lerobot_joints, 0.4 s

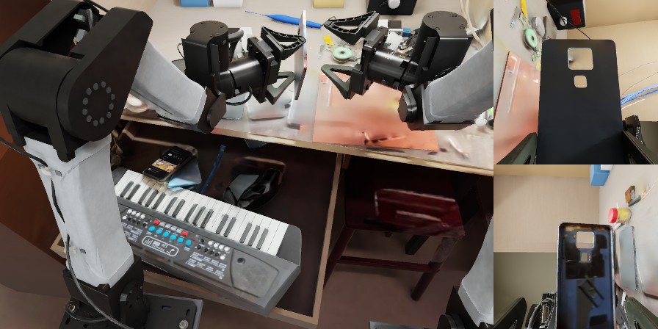R joints 5 117 55 57 -54 85, 464 -49 159, 50 86 -4, 1 -5 -100, 92. L joints -14 111 49 52 35 -79, 451 13 144, 63 -76 -14, 1 -17 99, 78. Camera -85 -5 560, 57 14 -81, 14 -99 -8
{"right_j1.pos": 5.3, "right_j2.pos": 116.6, "right_j3.pos": 54.8, "right_j4.pos": 57.3, "right_j5.pos": -54.2, "right_j6.pos": 84.7, "right_grip.pos": 100, "left_j1.pos": -14.4, "left_j2.pos": 110.9, "left_j3.pos": 49.1, "left_j4.pos": 52.0, "left_j5.pos": 35.5, "left_j6.pos": -78.6, "left_grip.pos": 85}

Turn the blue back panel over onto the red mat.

{"right_j1.pos": 6.5, "right_j2.pos": 120.0, "right_j3.pos": 56.7, "right_j4.pos": 62.0, "right_j5.pos": -53.9, "right_j6.pos": 89.9, "right_grip.pos": 100, "left_j1.pos": -14.4, "left_j2.pos": 113.3, "left_j3.pos": 46.0, "left_j4.pos": 65.2, "left_j5.pos": 39.0, "left_j6.pos": -88.7, "left_grip.pos": 73}
